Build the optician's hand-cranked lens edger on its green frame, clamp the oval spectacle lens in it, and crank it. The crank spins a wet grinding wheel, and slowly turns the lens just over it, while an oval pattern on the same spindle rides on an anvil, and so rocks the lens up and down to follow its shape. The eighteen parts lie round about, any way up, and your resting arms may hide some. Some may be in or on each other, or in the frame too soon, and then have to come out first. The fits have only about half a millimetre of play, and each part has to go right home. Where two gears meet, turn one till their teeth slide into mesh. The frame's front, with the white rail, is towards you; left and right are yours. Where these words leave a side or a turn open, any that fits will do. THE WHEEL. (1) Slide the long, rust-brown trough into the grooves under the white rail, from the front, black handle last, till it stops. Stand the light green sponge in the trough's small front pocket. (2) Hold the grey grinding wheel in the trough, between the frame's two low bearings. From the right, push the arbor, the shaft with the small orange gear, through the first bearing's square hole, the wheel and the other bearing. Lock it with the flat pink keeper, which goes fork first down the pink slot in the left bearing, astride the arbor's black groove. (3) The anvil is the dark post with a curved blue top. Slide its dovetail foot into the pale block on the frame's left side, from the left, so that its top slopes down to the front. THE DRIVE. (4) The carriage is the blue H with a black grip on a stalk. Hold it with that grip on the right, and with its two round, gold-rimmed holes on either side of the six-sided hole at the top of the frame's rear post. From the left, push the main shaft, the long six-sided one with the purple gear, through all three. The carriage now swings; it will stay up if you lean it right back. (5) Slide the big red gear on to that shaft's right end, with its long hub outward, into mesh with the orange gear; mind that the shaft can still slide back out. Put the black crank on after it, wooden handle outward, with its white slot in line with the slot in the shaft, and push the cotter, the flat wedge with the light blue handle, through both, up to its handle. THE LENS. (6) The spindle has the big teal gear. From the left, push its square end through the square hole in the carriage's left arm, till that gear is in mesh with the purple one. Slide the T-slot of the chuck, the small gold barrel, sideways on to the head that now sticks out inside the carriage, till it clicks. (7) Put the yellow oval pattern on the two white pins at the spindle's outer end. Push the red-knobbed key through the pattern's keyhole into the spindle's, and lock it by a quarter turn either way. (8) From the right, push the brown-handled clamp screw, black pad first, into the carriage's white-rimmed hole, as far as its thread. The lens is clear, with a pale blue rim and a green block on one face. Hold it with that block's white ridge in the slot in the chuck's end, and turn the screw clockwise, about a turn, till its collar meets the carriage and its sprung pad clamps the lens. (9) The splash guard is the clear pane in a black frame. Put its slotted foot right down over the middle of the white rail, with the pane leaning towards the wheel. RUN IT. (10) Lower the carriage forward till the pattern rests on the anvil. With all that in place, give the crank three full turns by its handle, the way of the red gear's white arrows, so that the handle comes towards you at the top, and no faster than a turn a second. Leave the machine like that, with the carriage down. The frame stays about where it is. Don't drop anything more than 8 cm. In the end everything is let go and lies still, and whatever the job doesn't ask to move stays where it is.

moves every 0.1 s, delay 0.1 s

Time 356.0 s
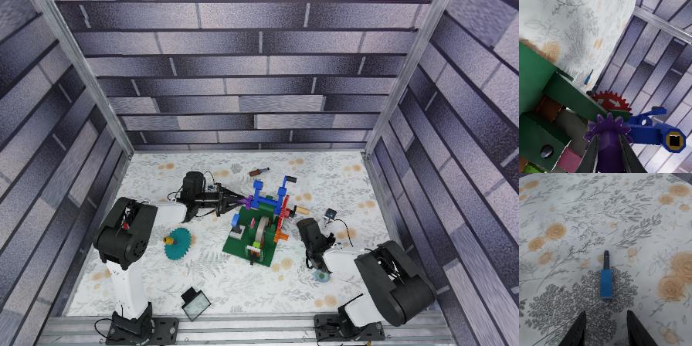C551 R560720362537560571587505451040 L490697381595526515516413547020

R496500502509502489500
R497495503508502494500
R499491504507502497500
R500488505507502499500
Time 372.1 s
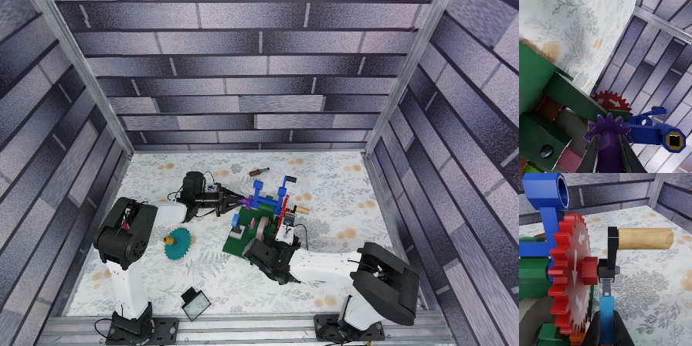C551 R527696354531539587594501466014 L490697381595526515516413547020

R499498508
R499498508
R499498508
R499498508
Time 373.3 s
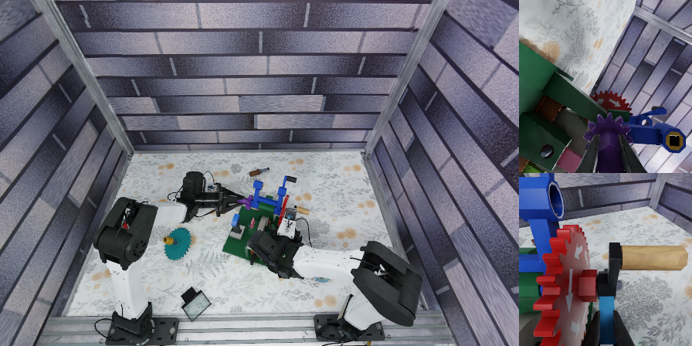C551 R528696358531539587594502466014 L490697381595526515516413547020

R501497504
R501497504
R501497504
R501497504
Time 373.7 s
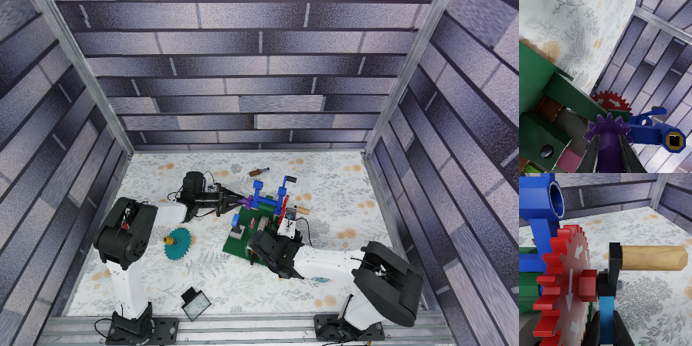C551 R529695358530540587594502466014 L490697381595526515516413547020

R500497503
R500497503
R500497503
R500499502501501501490
R499500500500499500490
R499500500500500500517
R499500500500500500517
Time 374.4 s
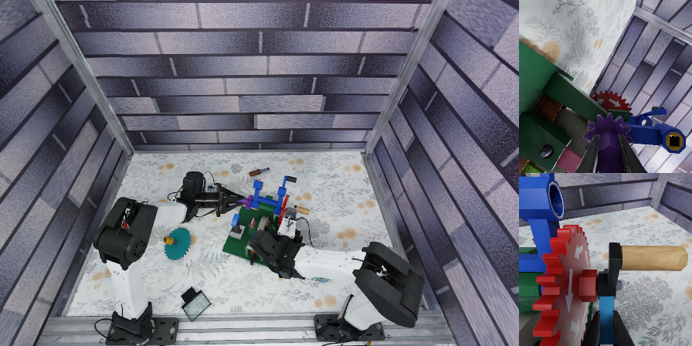C551 R529695358530540587594502466015 L490697381595526515516414548020

R499500500500500500514
R497500499
R496501498
R496501498
R497501499
R498501499
R498501499
R498501499
R500499490499501499500
R502497484499502498500
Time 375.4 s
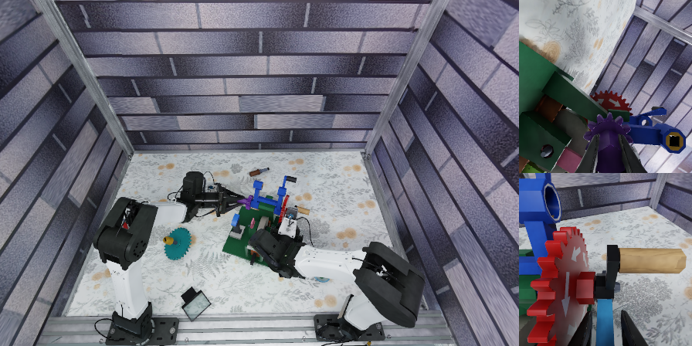C551 R529695358531540586594502466029 L490697381595526515516414548020

R504496483499503498500
R504493485500503499500
R503491487
R501490488
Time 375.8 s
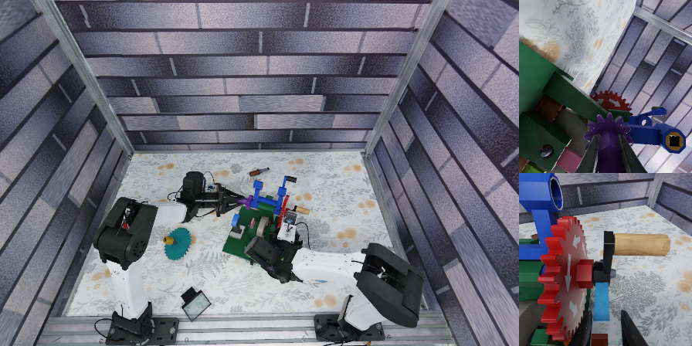C551 R528695353532540586594500465029 L490697381595526515516414548020

R501490491
R500492493500501500500
R499493494500500500500
R497492495
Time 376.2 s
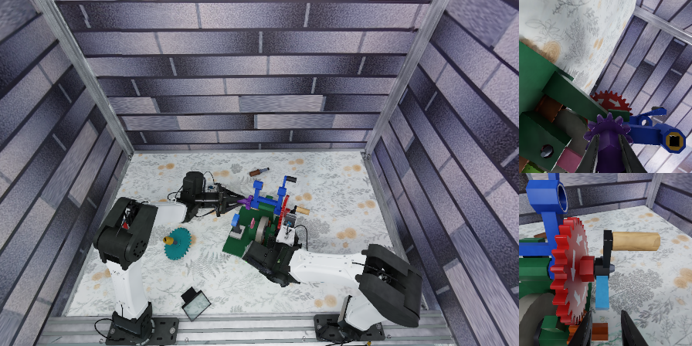C551 R527693350532540586594501465029 L490697381595526515516414548020

R496492496501499501500
R498493498
R500495499
R502495500
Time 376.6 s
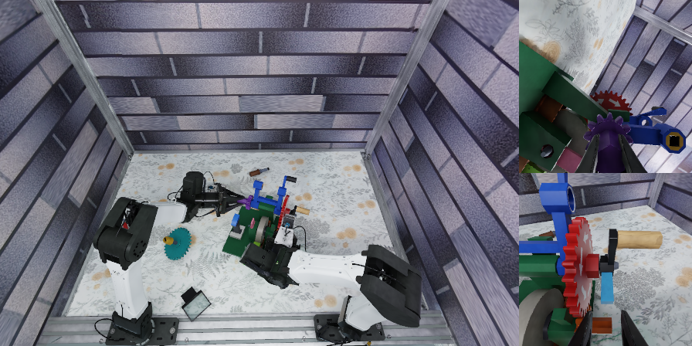C551 R526693350530540586594501466029 L490697381595526515516414548020

R502495500
R502495500
R502495500
R502496499
R501497500
hold
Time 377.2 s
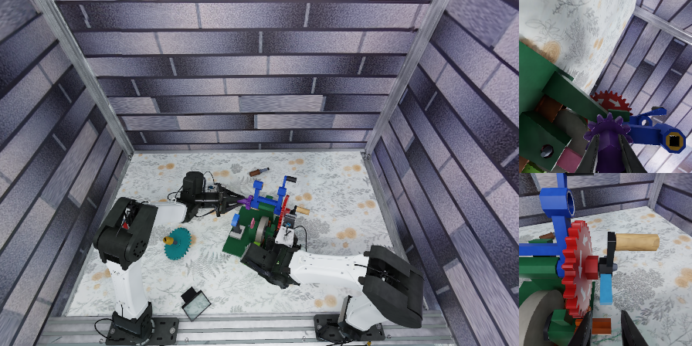C551 R526692349531540587594502466029 L490697381595526515516414548020

hold
hold
L500500500500500500522
L500500500500500500522
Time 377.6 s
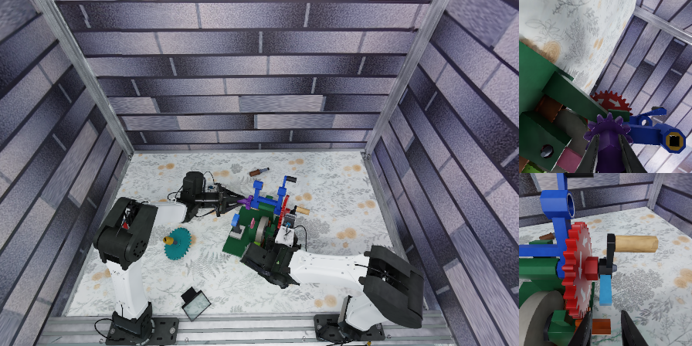C551 R526691350531540587594502466029 L490697381595526515516414547021

L500500500500500500519
L493504510500495502500
L490505514500493503500
L492505513500493503500
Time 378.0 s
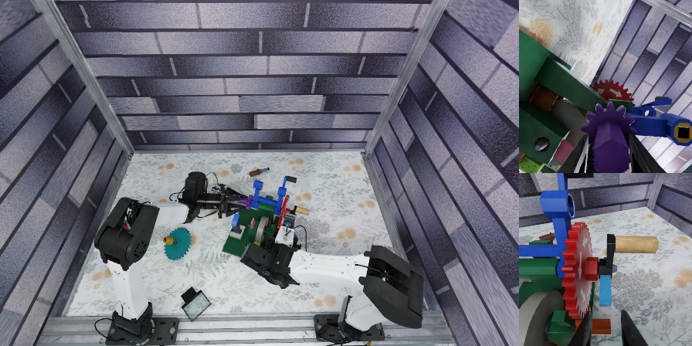C551 R526691350531540587594502466029 L493695378597523508517413546040

L493505511500494503500
L494505510500494503500
L496504507500496502500
L498503504
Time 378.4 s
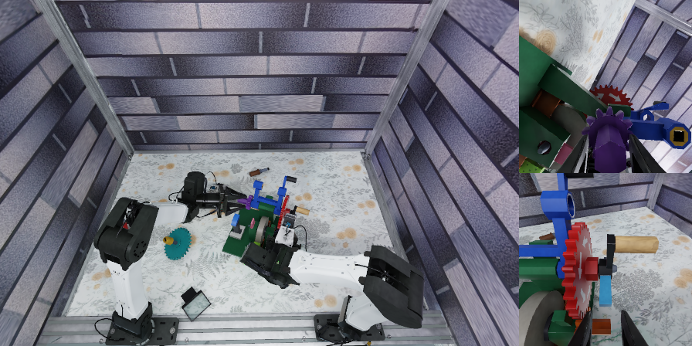C551 R526691350531540587594502466029 L491696380596525513517413547040

L499502502
hold
L488501495499501501500
L477501490498503502500
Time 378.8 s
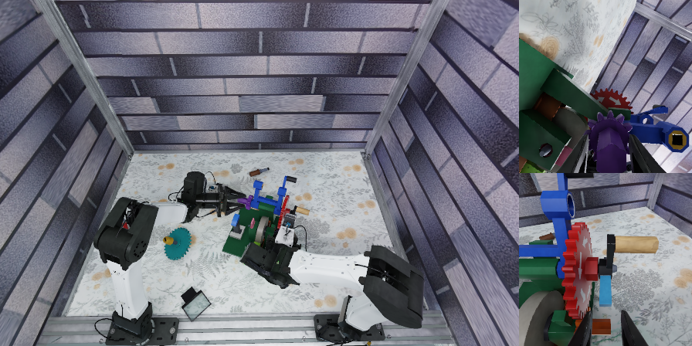C551 R526691350531540587594502466029 L491697381596526514517414548040

L463500485496500506500
L455496478495498509500
L444490471496491517500
L435493469496484525500
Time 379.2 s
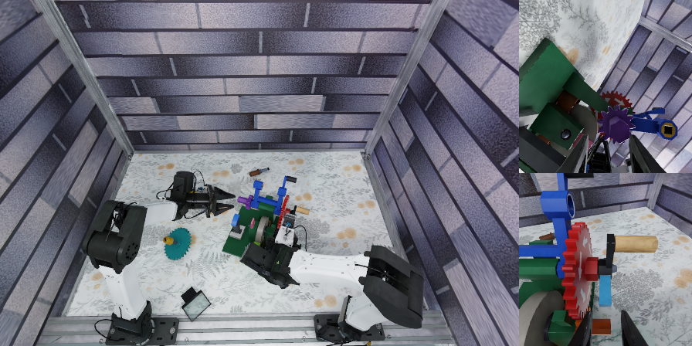C551 R526691350531540587594502466029 L476697379592535519521417552040

L431492468496480530500
L430492468496479531500
L430495467495479531500
L429498466494479531500
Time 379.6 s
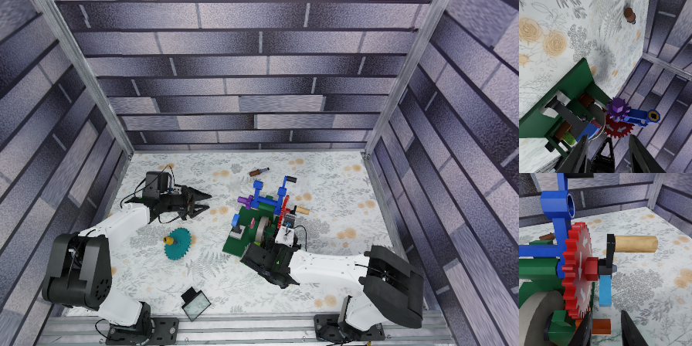C551 R526691350531540587594502466029 L454688374573556539530422556040

L429499466494479531500
L429496467494478530500
L429490470496478530500
L429483473498478530500
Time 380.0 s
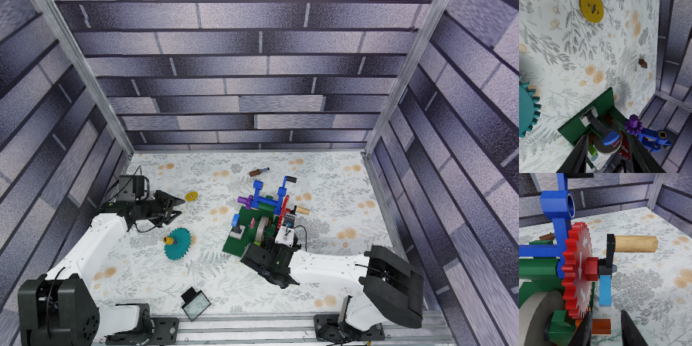C551 R526691350531539587594502466029 L432686366543575551536434566040

L433479476500480528500
L436478478501481527500
L444481480500483524500
L450482482500484521500
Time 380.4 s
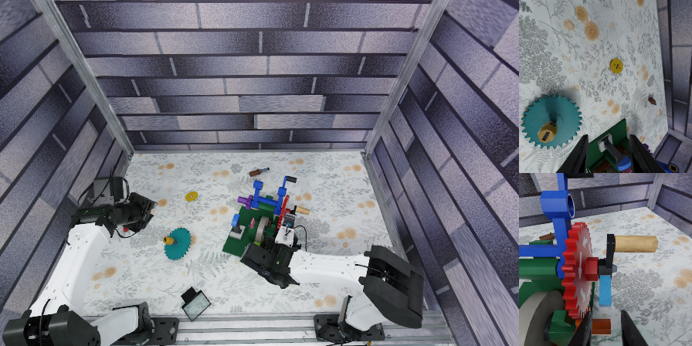C551 R526691350531539587594502466029 L412679360511581557538443573040

L459483485501487518500
L465484487502489515500
L474486489502492511500
L481486492503494508500
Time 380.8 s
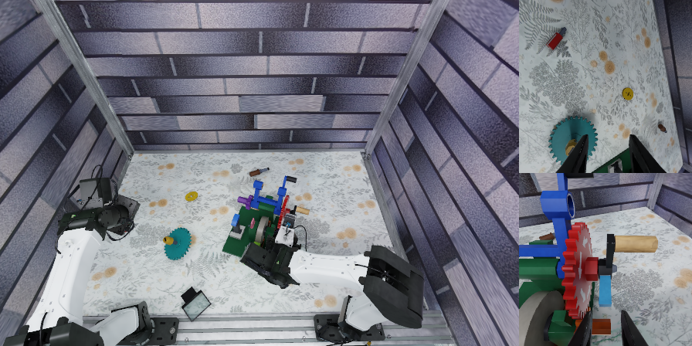C551 R526691350531539587594502466029 L401676357492582557536449578040

L489488495503497506500
L494490497502498504500
L497491497502499503500
L498491498502499502500
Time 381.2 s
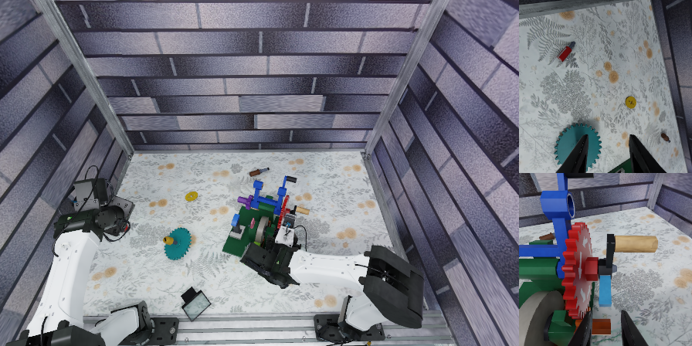C551 R526691350531539587594502466029 L398675356488581557536450579040

L498492498502500502500
L499492498502500502500
L499493498
L499495499
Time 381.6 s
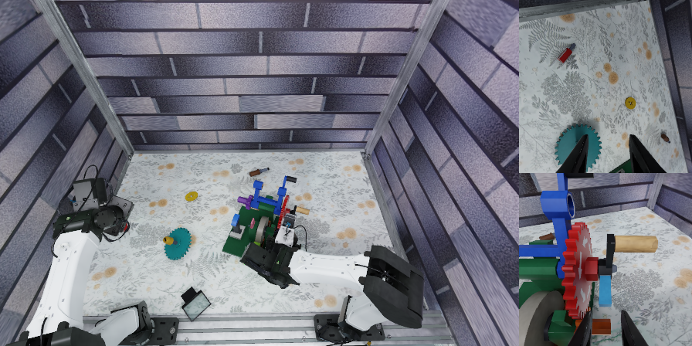C551 R526691350531539587594502466029 L398674356487580558536449578040

L500497499
hold
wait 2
R487499499501497497507
R474498498502494495507
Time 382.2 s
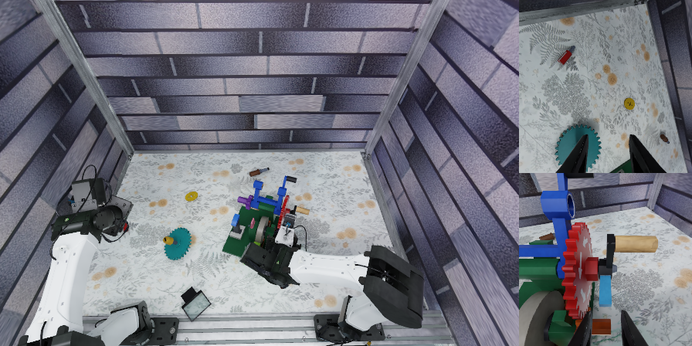C551 R526691350530539587594502466032 L398673355487580558536449578040

R452497496503489491500
R438498495504486488500
R431498495504484487500
R429498495504484487500
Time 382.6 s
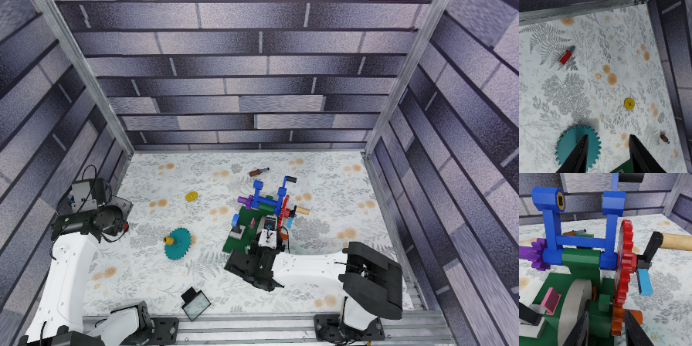C551 R507691348521535591598496479036 L398673355487580558536449578040

R430498494505484487500
R428499494505483487500
R428503494505483487500
R428506494505483488500
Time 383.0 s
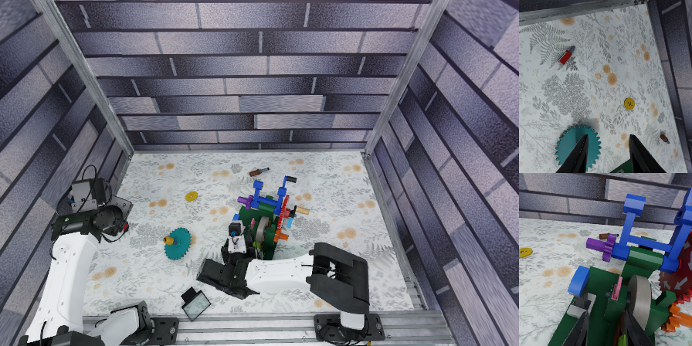C551 R483691345508529595599486496036 L398673355487580558536449578040

R427511494505483488500
R427515493505483489500
R428520492505483489500
R429523492504483489500
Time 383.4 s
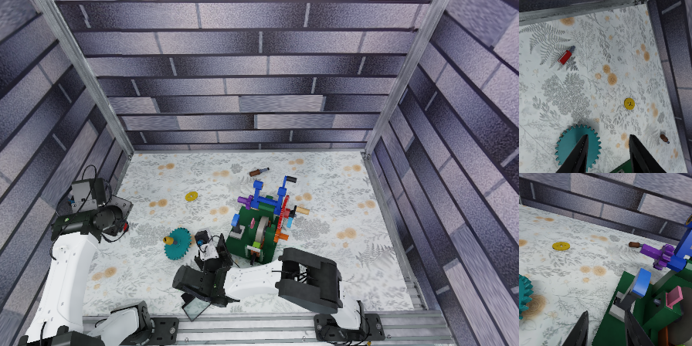C551 R461696343495524597596475511036 L398673355487580559536449578040

R432525492503483489500
R434526491502483490500
R441524491502484491500
R446524491501485492500
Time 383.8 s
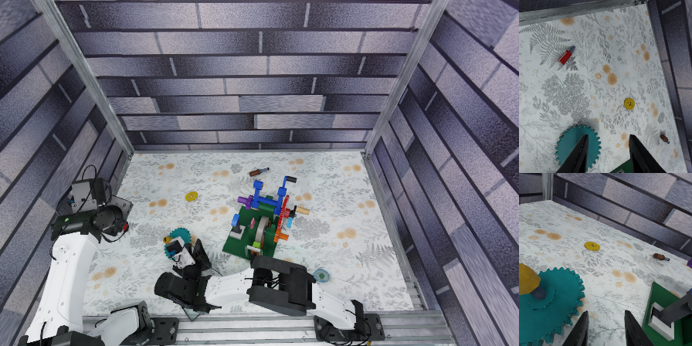C551 R443704342485521597591465522036 L398673355487580559536449578040

R454521492501487493500
R460519492500488494500
R469517493500490496500
R474516493499492498500
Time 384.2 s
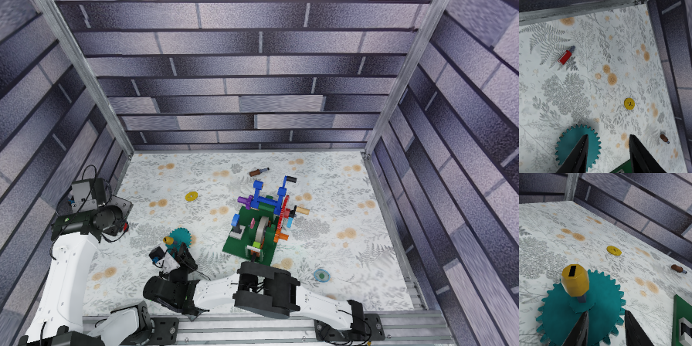C551 R431708341479521596587460528036 L398673355487580559536449578040

R482513494499494499500
R487511494499495499500
R491511494499495499500
R492510494499495499500
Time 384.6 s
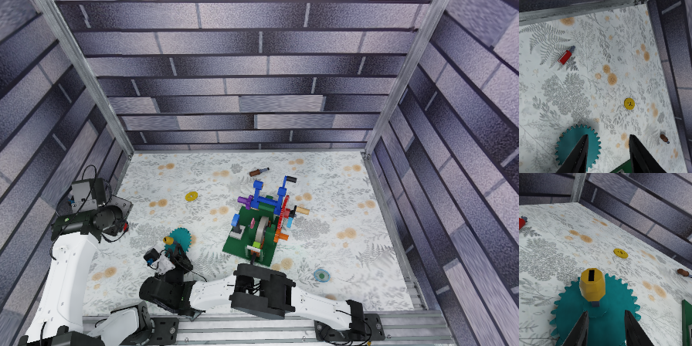C551 R429709340478520595587459529036 L398673355487580559536449578040

R492511494498495499500
R492511494498495499500
R493510495498496499500
R495507496
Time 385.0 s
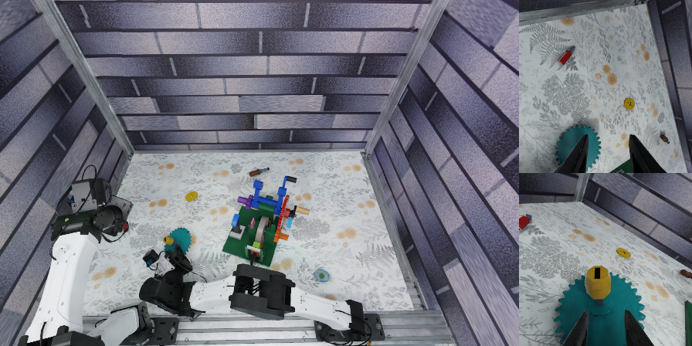C551 R428711339475522594585458532036 L398673355487580559536449578040

R497502498
hold
R500497501
R501498501
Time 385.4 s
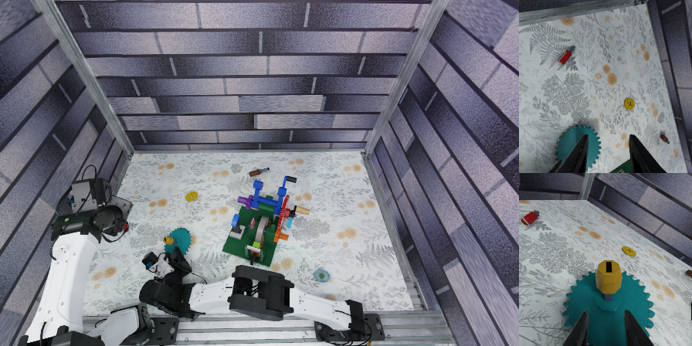C551 R427712338474523594584458534036 L398673355487580559536449578040

R501498501
R501498501
R501498501
R501498501
R501498501
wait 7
R499501508
R497502516
R495504520
R495507523
R496514522
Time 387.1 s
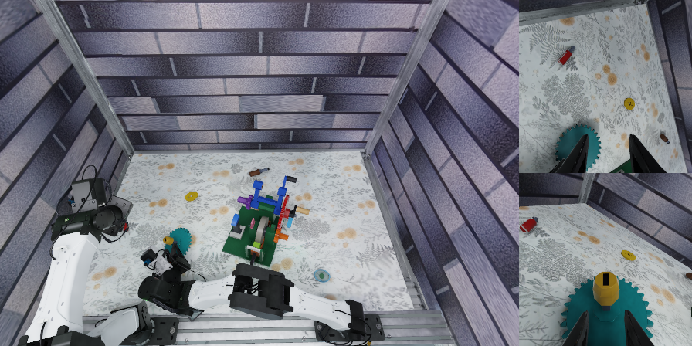C551 R425709342474521594586460533036 L398673355487580559536449578040

R496518519
R495517515
R495515513
R497512510
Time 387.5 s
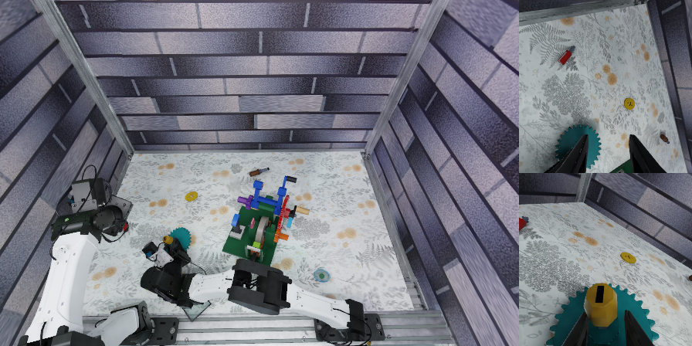C551 R425711347474522594585459533036 L398673355487580559536449578040

R498511507
R499510504
R499510504
R499510504
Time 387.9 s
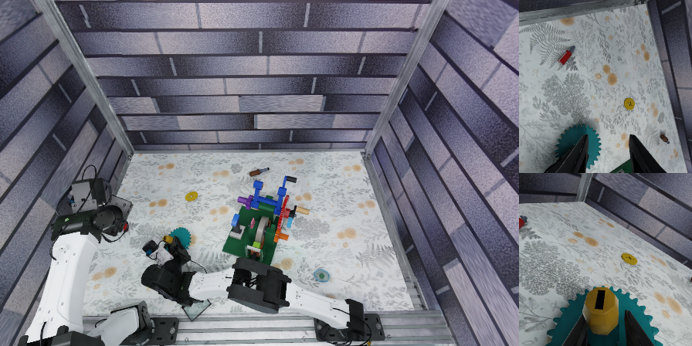C551 R424712348474522594585459533036 L398673355487580559536449578040

R499510504
R500509503500500500465
R500507502500500500465
R499502501500500501476
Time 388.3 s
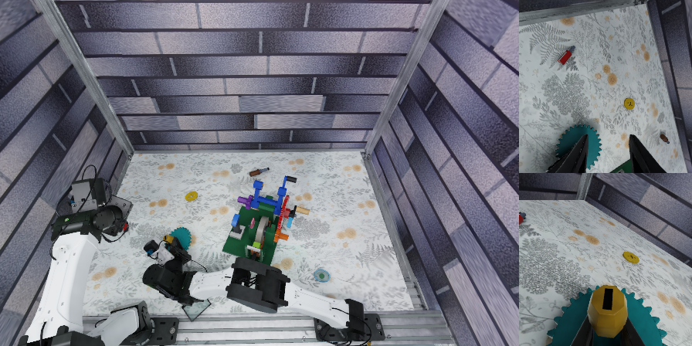C551 R424714349473522594585459534026 L398673355487580559536449578040

R500502500500500500476
R501502500500500499476
hold
R501502500
R501502500
R502495500
R502488499500500497490
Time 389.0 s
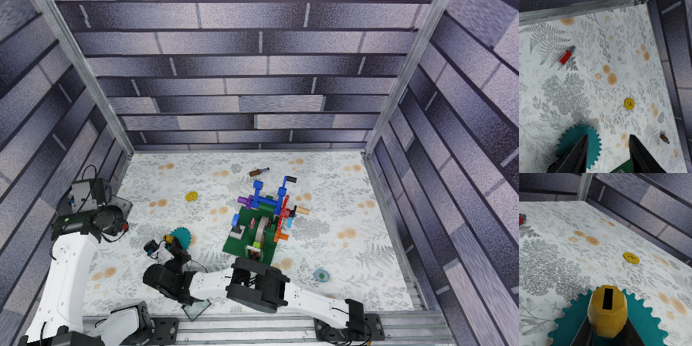C551 R424714349473522594585459533026 L398673355487580559536449578040

R502480499
R502472499500501499490
R501466499500501501490
R501462499500501502490
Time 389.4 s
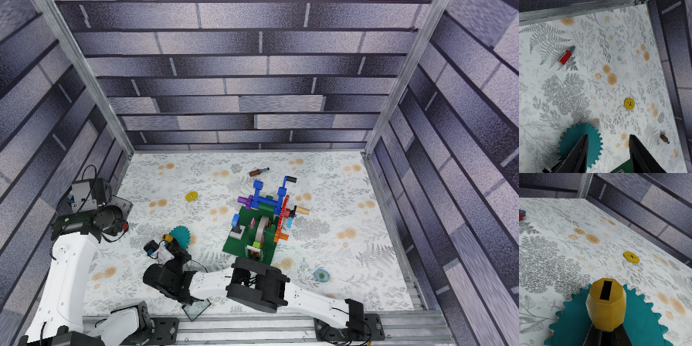C551 R424714349474523594584457534011 L398673355487580559536449578040

R501462499
R500463500501501504490
R499463500501501505490
R499463500501501505490
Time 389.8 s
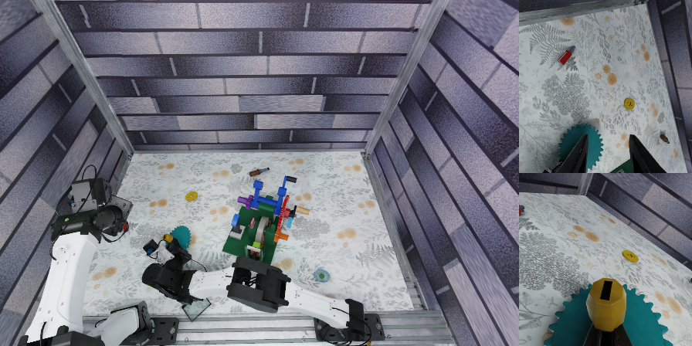C551 R425714349474524594583455534011 L398673355487580559536449578040

R498463500501501505490
R498463500501501505490
R498464500502501506490
R497467500502501508490
